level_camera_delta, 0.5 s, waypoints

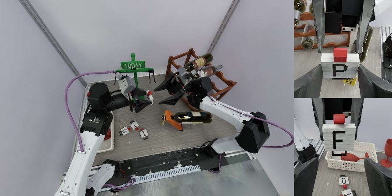R 54 438 296, -93 -22 -31, -31 -2 95, 69. L -1 417 272, 93 4 37, 37 0 -93, 49. Camera 824, 0 84 54, 100 1 0

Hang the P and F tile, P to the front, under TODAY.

R551510516495506497501 L466512519499467500493
